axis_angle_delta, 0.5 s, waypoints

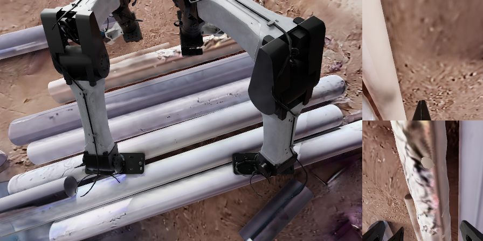R 417 -2 161, 23 4 -97, -97 -11 -23, 94. L 495 208 55, 7 -5 -100, 96 29 5, 0. Camera 44 19 707, 17 1 -99, 0 -100 -1

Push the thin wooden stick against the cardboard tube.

right position: -1.3 -8.6 0.7; rotation: -0.42 0.52 -0.74 8.1; gripper: 9.5
left position: -0.7 -0.3 -2.3; rotation: -0.28 0.96 0.09 2.9
